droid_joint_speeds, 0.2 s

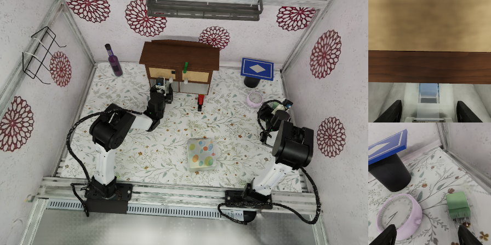R joints -20 109 36 51 -8 19, 439 -438 70, 92 -19 -34, -31 -88 -35, 69. L joints -29 121 57 54 -27 -3, 504 106 121, 99 -4 -14, -5 -100 -1, 62. Camera -122 -21 935, 46 1 -89, 5 -100 1

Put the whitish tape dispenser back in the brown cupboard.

[0.18, 0.59, -0.12, 0.92, 0.79, -0.60, 0.26, 0.00, 0.00, -0.01, 0.01, 0.00, 0.00, 0.48]
